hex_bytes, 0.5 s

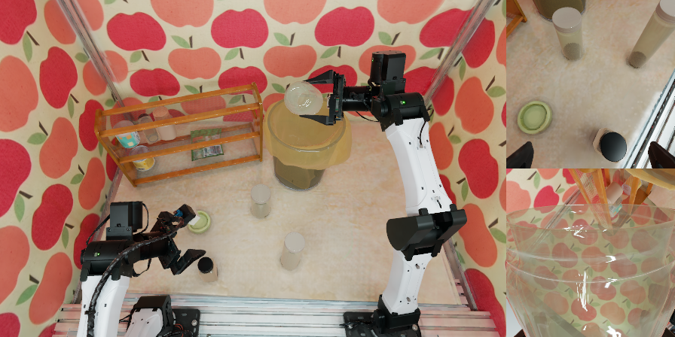R 121 487 539, -94 22 26, -5 68 -74, 78. L -172 701 267, 60 69 39, 55 -1 -83, 95. Camera 919, -2 82 57, 100 2 0

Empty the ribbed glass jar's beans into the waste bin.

8008008008008008005E37FC8017FB8057ED7FC000
